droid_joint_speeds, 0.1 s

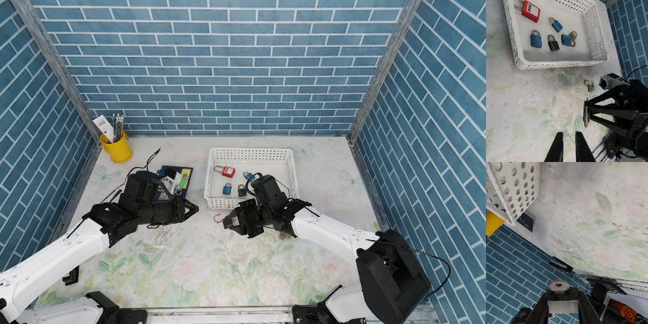R joints 35 80 47 -16 -28 107, 247 -28 137, 19 72 -67, -82 -26 -51, 31. L joints -31 67 49 -24 20 -38, 257 79 196, 42 -65 -63, -21 -74 64, 13. Camera -130 -51 868, 64 -2 -77, -1 -100 1

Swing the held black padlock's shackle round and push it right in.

[0.00, -0.02, 0.00, 0.02, 0.04, 0.00, 1.00, -0.01, 0.01, 0.01, 0.01, 0.00, 0.00, 0.86]
